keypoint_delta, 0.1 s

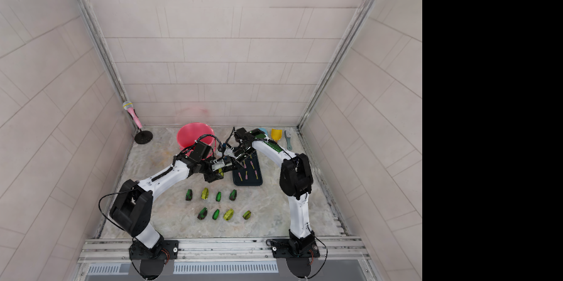R 66 743 440, -72 59 -37, 15 -38 -91, 10. L 45 748 430, 64 74 23, -21 -12 97, 60. Camera 892, 0 76 65, 100 0 0

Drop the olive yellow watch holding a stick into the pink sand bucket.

R502500500499506516504494485 L499500500503501489499498509
